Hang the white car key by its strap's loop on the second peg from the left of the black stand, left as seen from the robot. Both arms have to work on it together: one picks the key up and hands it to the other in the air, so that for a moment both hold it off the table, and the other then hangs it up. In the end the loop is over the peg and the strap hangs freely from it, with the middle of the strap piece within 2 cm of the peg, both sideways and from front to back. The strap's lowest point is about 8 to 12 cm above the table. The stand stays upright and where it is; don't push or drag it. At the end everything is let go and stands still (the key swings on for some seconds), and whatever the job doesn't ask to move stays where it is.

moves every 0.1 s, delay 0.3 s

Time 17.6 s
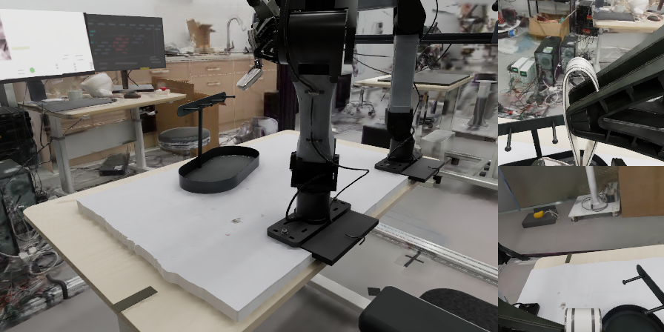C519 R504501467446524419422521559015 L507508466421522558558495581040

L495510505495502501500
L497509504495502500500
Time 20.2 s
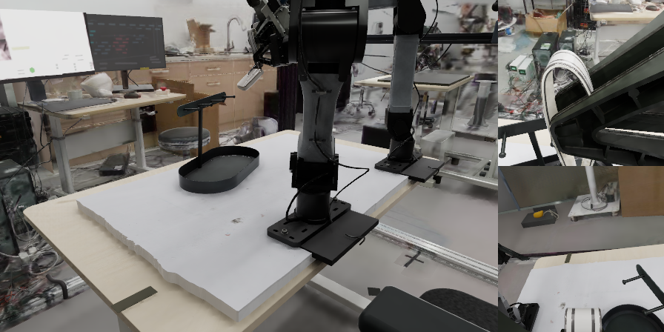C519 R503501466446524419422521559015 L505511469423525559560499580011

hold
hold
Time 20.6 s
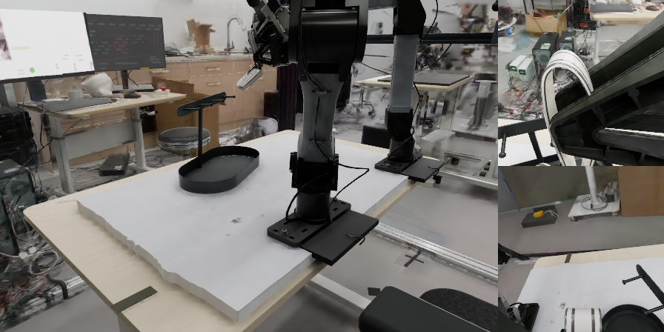C519 R503501467446524419422521559015 L505511469423525559560499580011

hold
hold
hold
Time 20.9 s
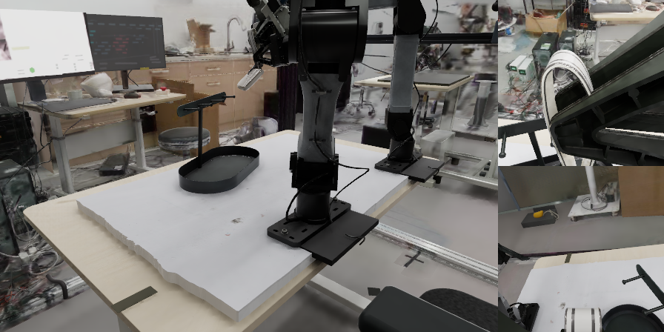C519 R503501467446524419422521559015 L505511469423525559560499580011

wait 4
R500500500500499500519
R500500500500499500519
R500500500500500500514
R499501498 L502501502
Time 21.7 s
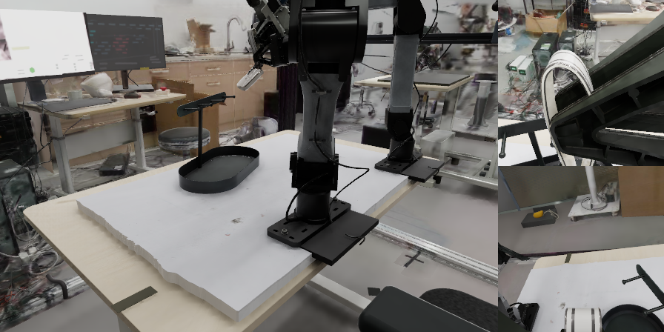C519 R503501467446524419422521559017 L505511469423524558560499580011

R498501498 L503501502
R498501498 L503501502
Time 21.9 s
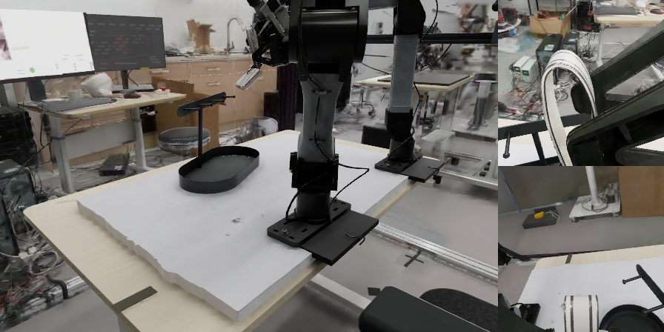C519 R504501467446523419422522558033 L504511468421524557558499581011

R506498508 L503501502
R513495520 L502501502
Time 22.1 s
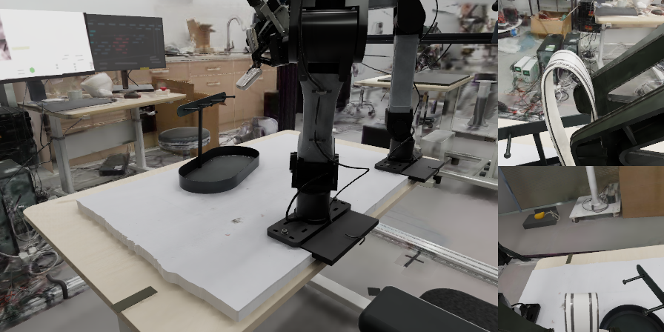C519 R504501467446523419422522558033 L504510468421523557558498581011

R513492526502501501500 L496514496499499500490
R510488525504502505500 L490527490498496500490
R507491521504502505500 L485535486497493500490
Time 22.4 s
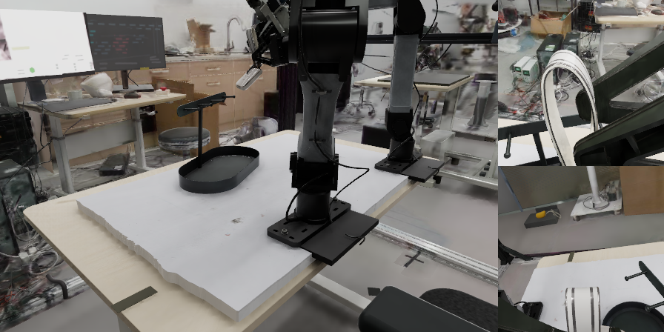C519 R505502468447525419423526558033 L504511468421524557558498581011

R504498521504504502500 L484535484498492499490
R503499521504506500500 L483533483499491499490
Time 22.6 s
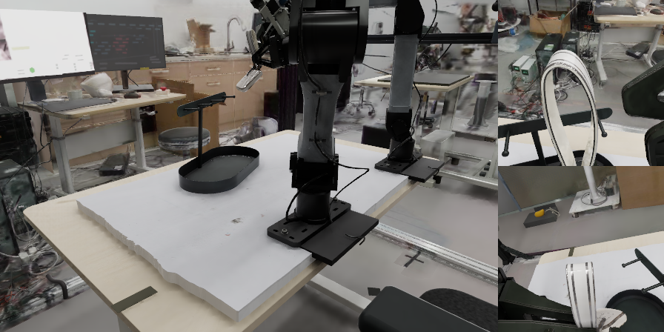C519 R508500473446526420425527560033 L503513467421524557558498582011

R502501521505508498500 L483532483500490499490
R501503522506510496500 L482533483501490500490
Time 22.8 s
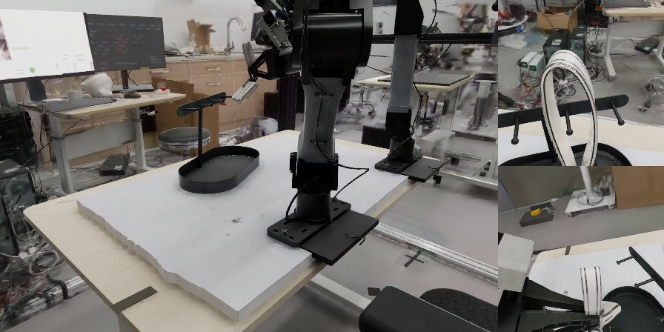C519 R509500476444527422426526562033 L501520465419525553555501583011

R501503524507512495500 L481534482501489500490
R501501523507512495500 L482532481499489500490
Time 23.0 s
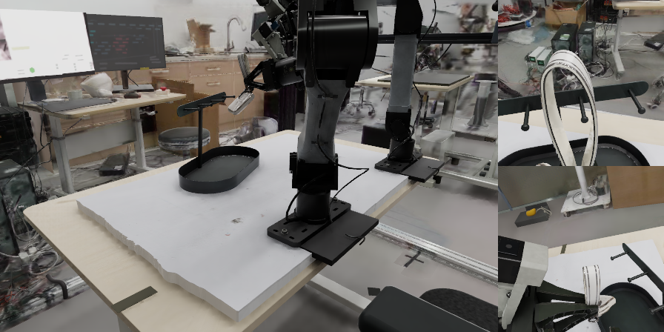C519 R510499478443528423427526563033 L499525463418527550553502585011

R501499517505509497500 L488519487500492500490
R501496510504506499500 L489516493500494501490
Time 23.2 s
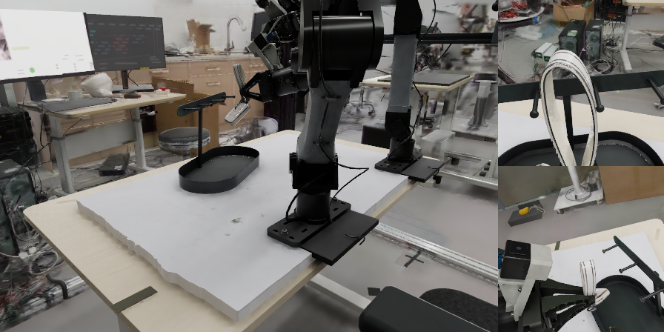C519 R510501482440531427432527568033 L496532460415527545548501588011

R502495505502503500500 L488516496500495501490
R502494503502503500500 L488521496497496501490
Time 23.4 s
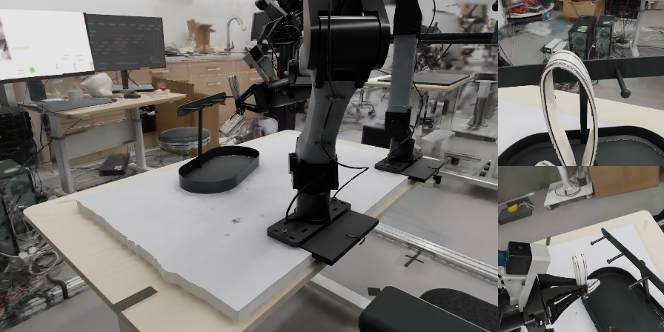C519 R510502485437535431436527572033 L493538457413528541544502590011

R502493503 L490519497496498501490
R502493503 L493515499496499501490
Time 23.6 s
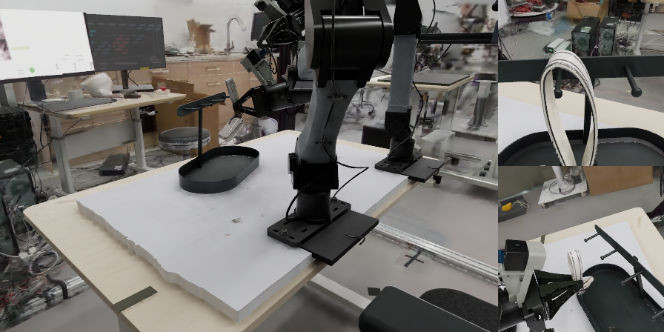C519 R510503486436536432437527573033 L491539456412527540541499591011

R502493502 L494512500496500500490
R502496502 L494511502496501500490
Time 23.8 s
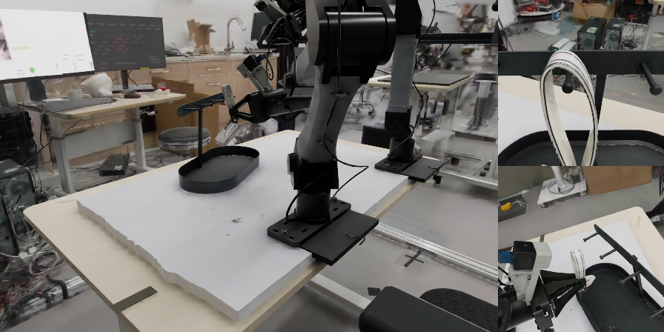C519 R510503486436537433438527574033 L489542456411526537538498592011

R501499501 L494510503496501500490
L495510503495501500490
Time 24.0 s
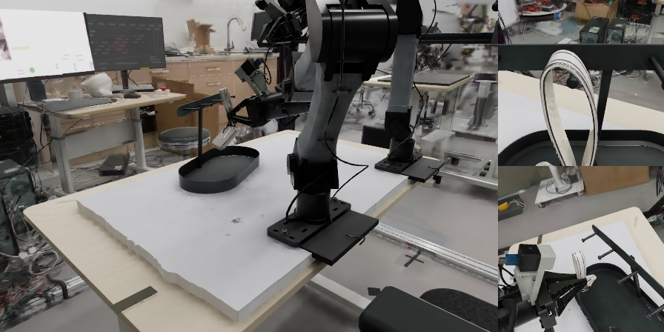C519 R510502487435537434439526575033 L488544455411526536537499593011

L495510503496501500490
L495508503497501500490
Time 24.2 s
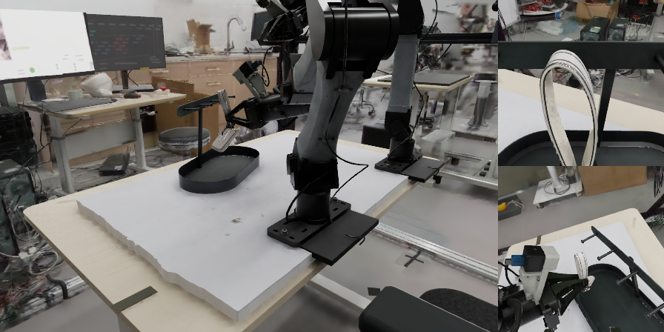C519 R511501487434537434439525575033 L487545455410526536537498593011

L497507502496501500490
L499505502496502500490
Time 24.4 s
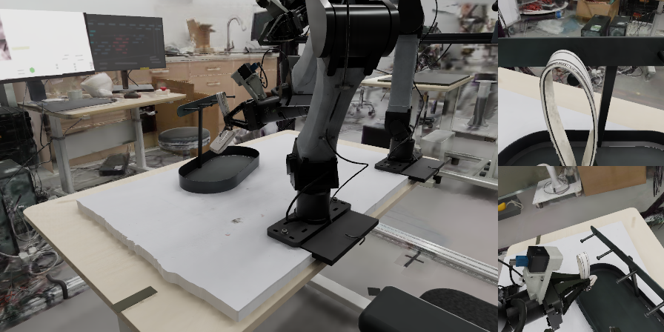C519 R511501487434537435439525575033 L486546456411527536537499593011

L500504501497501501490
L499503501
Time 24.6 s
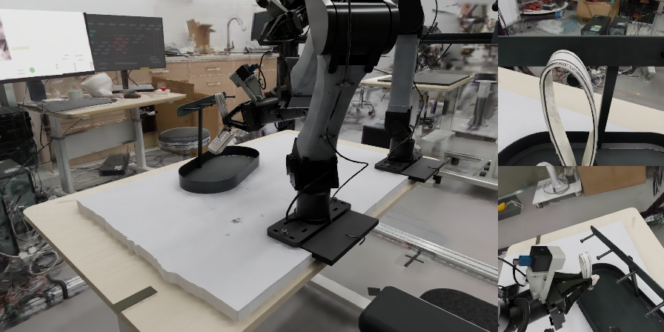C519 R511501487434537435439525575033 L485547456410527536537499593011

L499503500497501500490
L500503500497501500490
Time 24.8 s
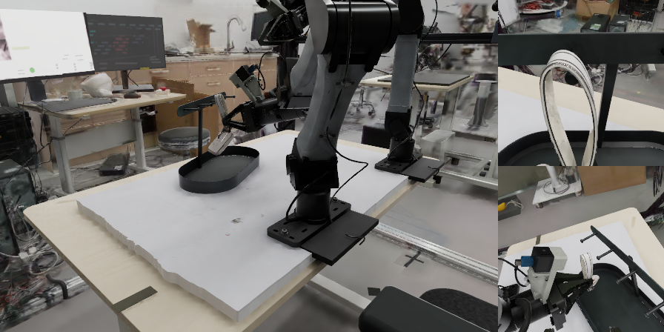C519 R511501487434537435439525575033 L485547456411527536537499593011

L500502500
hold
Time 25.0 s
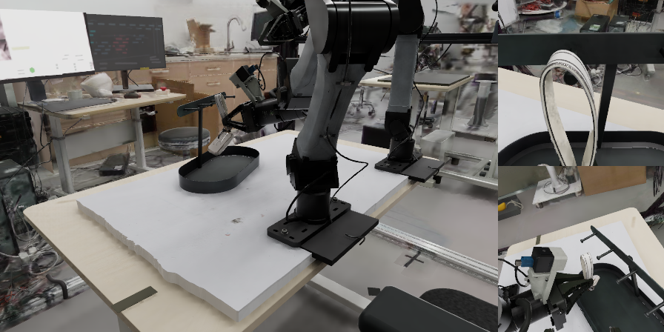C519 R511501487434537435439525575033 L485548456411527536538500593011

hold
L497499500
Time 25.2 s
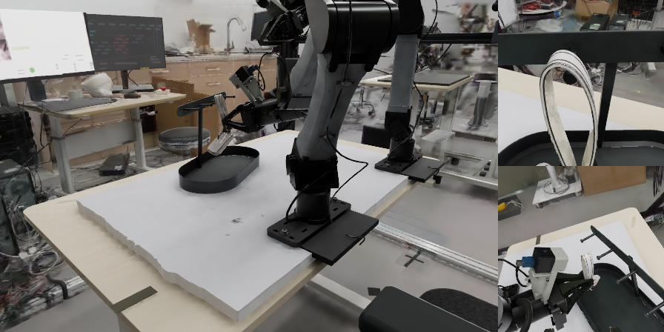C519 R511501487434537435439525575033 L485548456411527536538501593011

L494497501
L493496502
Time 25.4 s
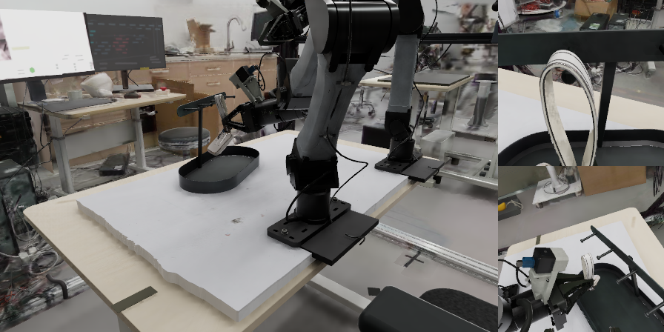C519 R511501487434537435439525575033 L485548457411527536538501592011

L494495504
L495495505
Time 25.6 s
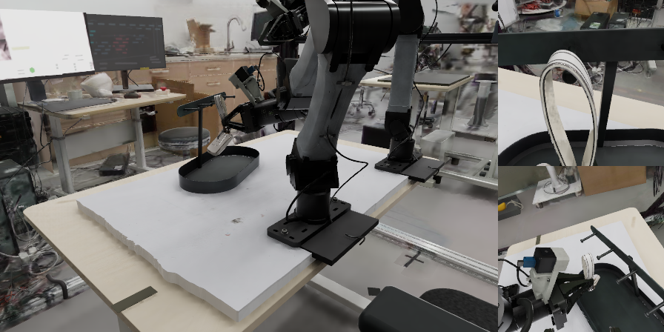C519 R511501487434537435439525575033 L485548456411528536538502592011

L495495506
L496495506
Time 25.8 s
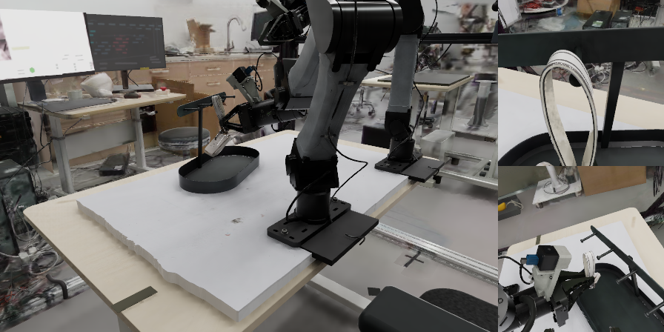C519 R511501487434537435439525575033 L483548456411529535538503593011

L496496506
L496496506
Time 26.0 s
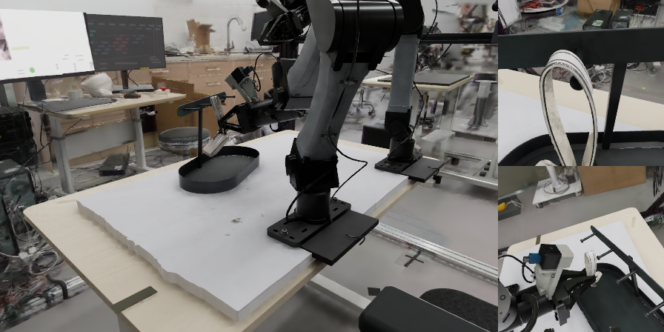C519 R511501487434537435439525575033 L482549456411529535538503593011

L495496506
L497495505
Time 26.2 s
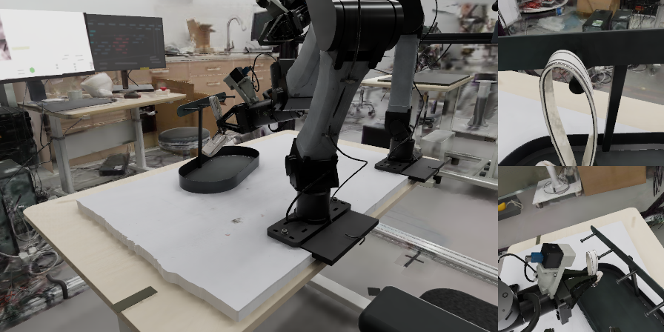C519 R511501487434537435439525575033 L482549456411529535538503593011

L498495504
L499494504
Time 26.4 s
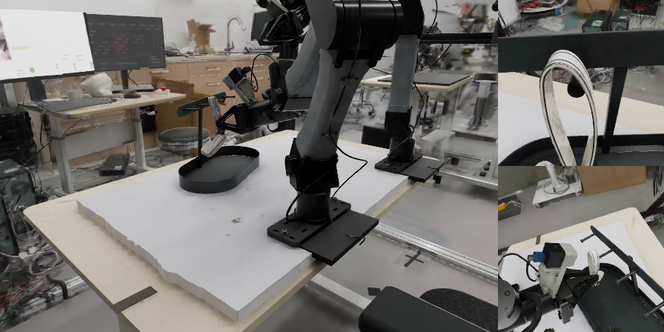C519 R511501487434537435439525575033 L481549457411529535538503593011

L499494504
L499494504
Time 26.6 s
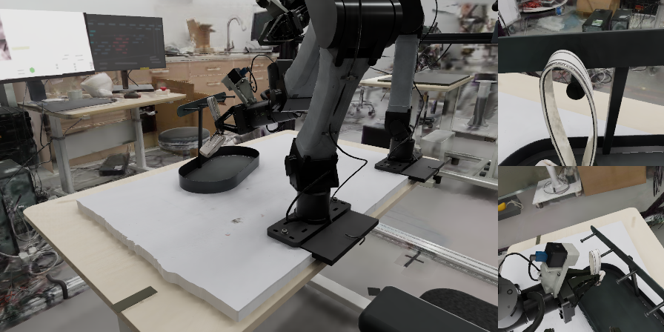C519 R511501487434537435439525575033 L481549457411529535538504592011

L499494503
L499494503
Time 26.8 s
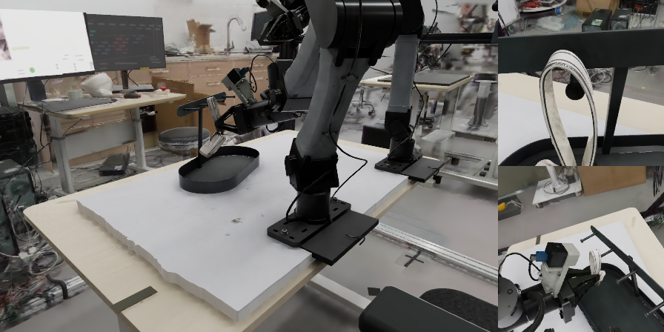C519 R511501487434537435439525575033 L481549457411529536538504592011

L499495503
L500495502
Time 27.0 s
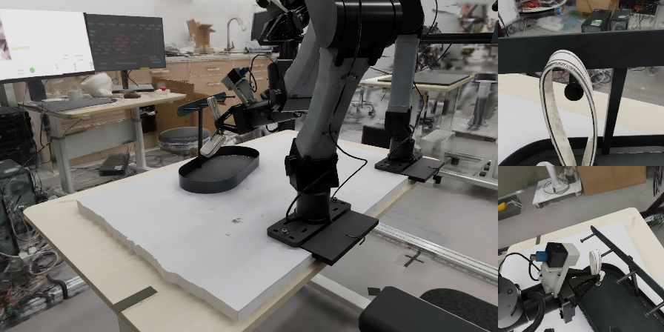C519 R511501487434537435439525575033 L481549457411529536538503592011

L500495502
L500496502
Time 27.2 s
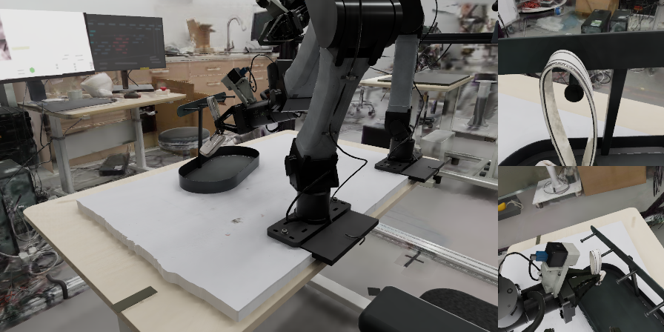C519 R511501487434537435439525575033 L481549457411529536538503592011

L500496502
L500497501
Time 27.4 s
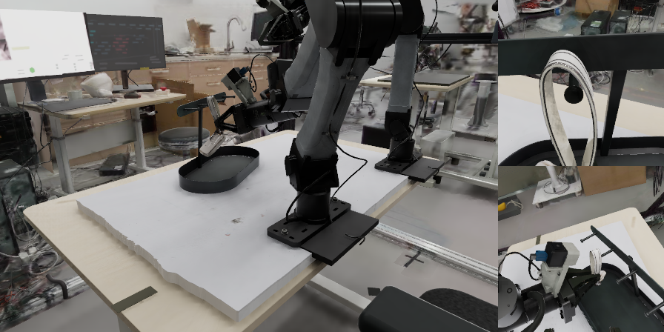C519 R511501487434537435439525575033 L481549457411529536538503592011

L500498501
hold
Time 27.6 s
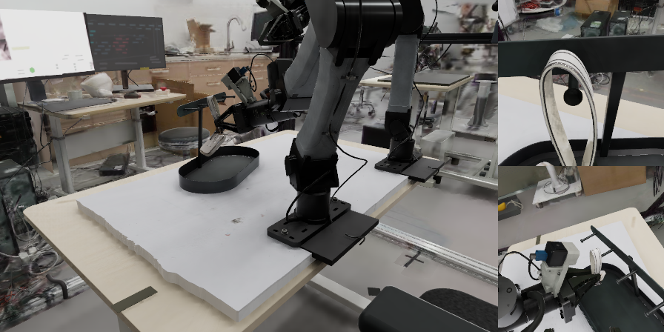C519 R511501487434537435439525575033 L480549457411528536538502592011

hold
hold
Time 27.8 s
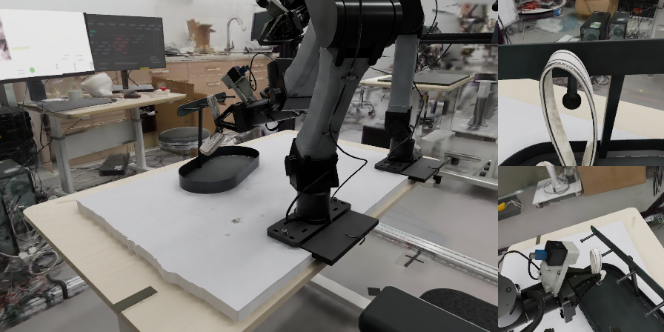C519 R511501487434537435439525575033 L480548458411528536538502592011

hold
L497501501
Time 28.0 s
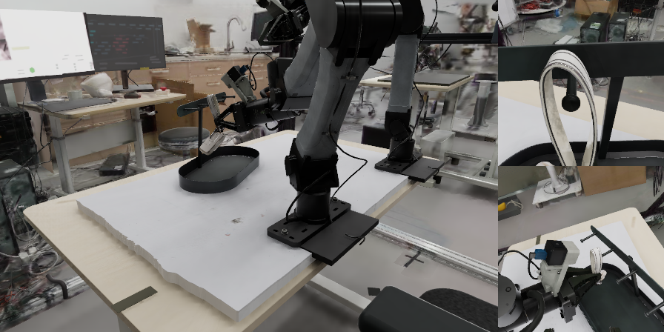C519 R511501487434537435439525575033 L480548458411528536538502592011

L493502502500499500490
L490503503
L490504504
L493503503
L495505504
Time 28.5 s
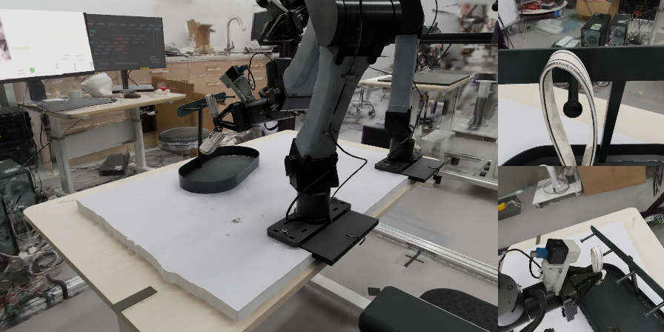C519 R511501487434537435439525575033 L480548458411528536538501593011

L496506504
L497507503
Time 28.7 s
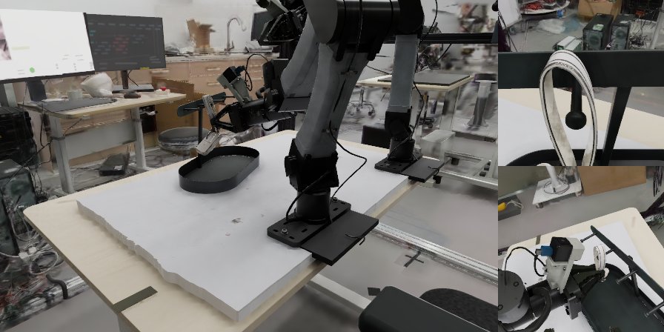C519 R511501487434537435439525575033 L478548458410528535536501593011

L499508502
L500509501
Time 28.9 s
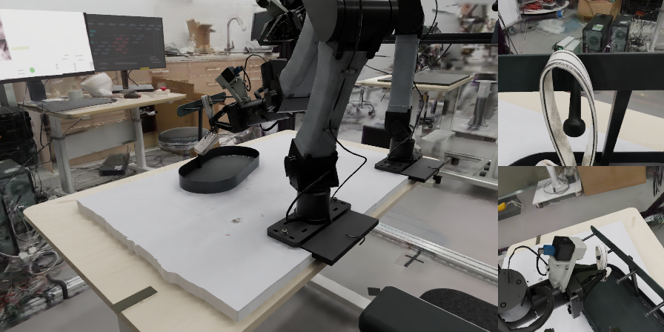C519 R511501487434537435439525575033 L477549459410527535537501593011

L501511501
L501511499
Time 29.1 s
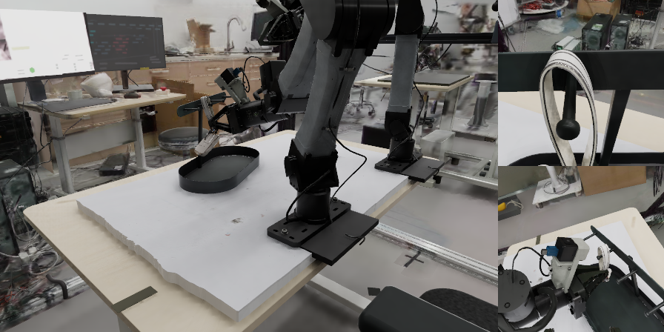C519 R511501487434537435439525575033 L476549460411527535537501593011

L501510498
L502509497
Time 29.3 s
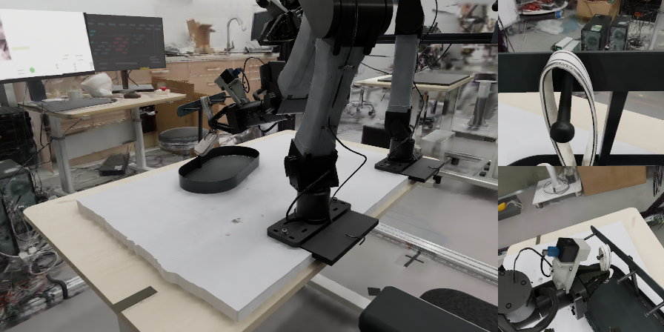C519 R511501487434537435439525575033 L476550460411527536537500593011

L502509497
L502509497
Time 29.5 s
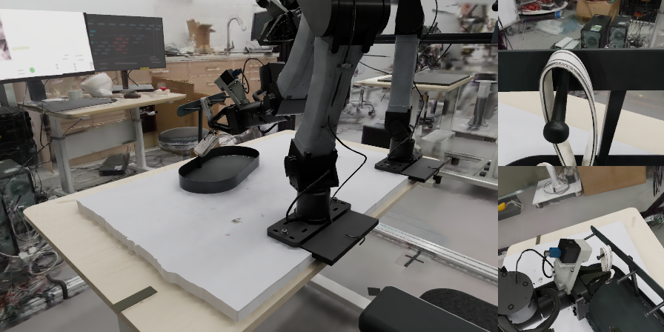C519 R511501487434537435439525575033 L476550461410527536537500593011

L502509497
L502508496497500500490
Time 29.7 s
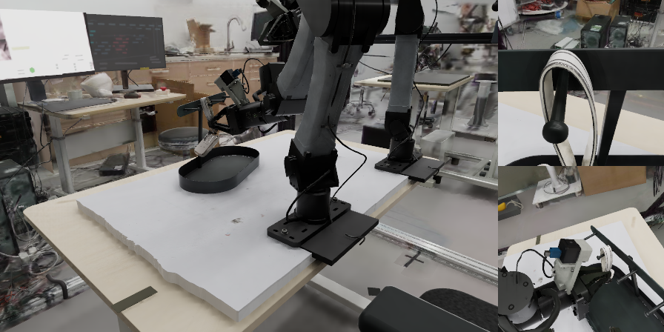C519 R511501487434537435439525575033 L476550461410527536537500593011

L501508496
L501506496
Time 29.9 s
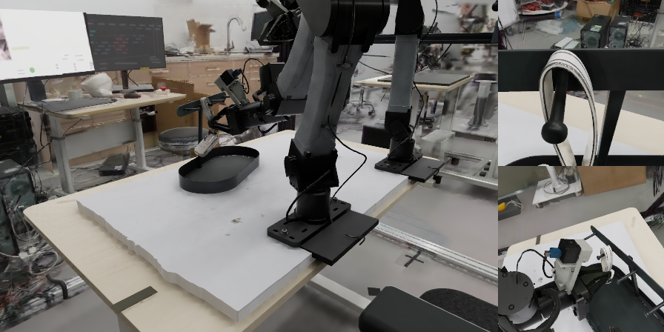C519 R511501487434537435439525575033 L476550461410527536537500593011

L500504497
L500501498
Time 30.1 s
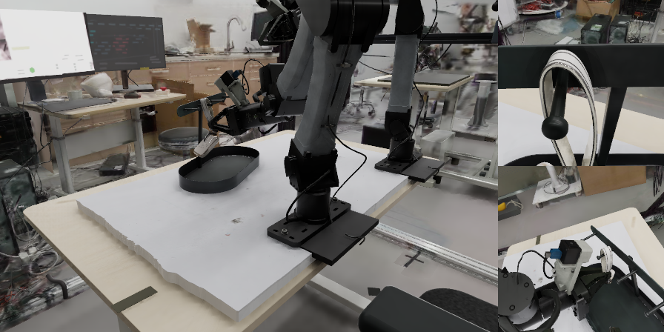C519 R511501487434537435439525575033 L476551461411527536537501593011

hold
hold
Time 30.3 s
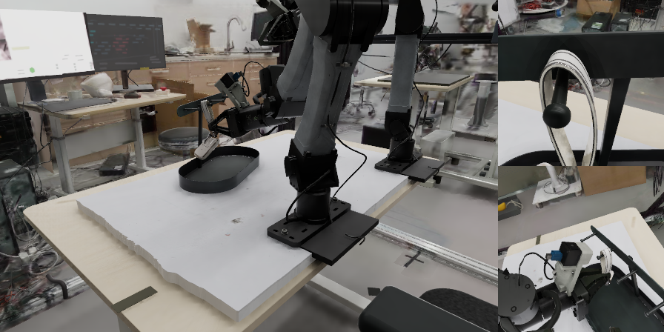C519 R511501487434537435439525575033 L476552460411528535537502593011

hold
hold
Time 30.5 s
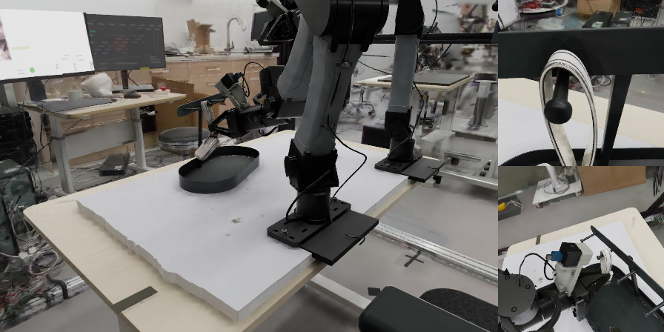C519 R511501487434537435439525575033 L476552460411528535537502593011

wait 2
L500499500500499500534
L500500500500499500534
L500500500500500500523
hold
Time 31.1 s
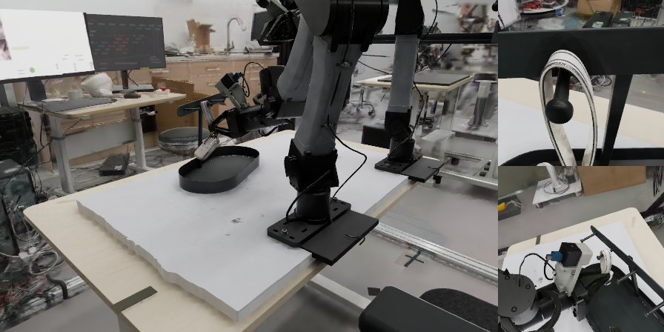C519 R511501487434537435439525575033 L476552460410528535537502593016

hold
hold
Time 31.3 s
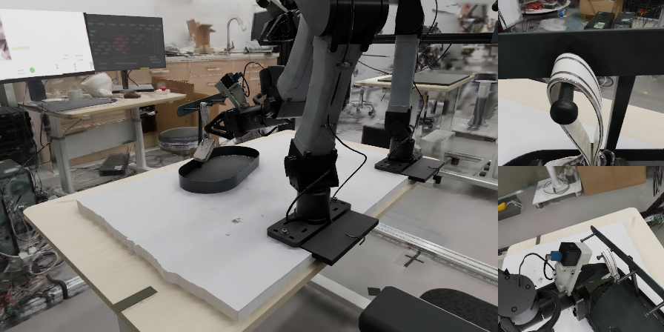C519 R511501487434537435439525575033 L476552459410528534536502593043

L508499498
L516498495
